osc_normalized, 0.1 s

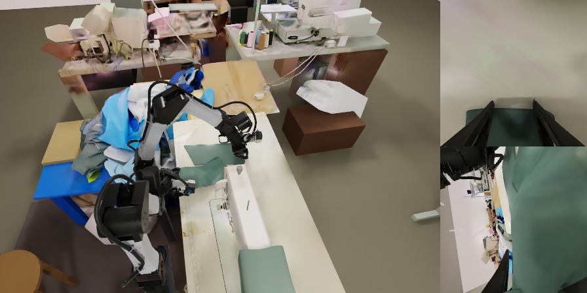R 146 156 79, 57 73 -38, -24 -30 -92, 10. L 474 219 14, 45 -9 -89, -20 -98 0, 58. Camera 146 -442 875, 20 64 -75, 96 -29 0

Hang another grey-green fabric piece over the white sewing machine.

[0.000, 0.000, 0.000, 0.000, 0.000, 0.000, 1.00, -0.030, 0.003, 0.000, 0.002, 0.010, -0.005, -0.26]
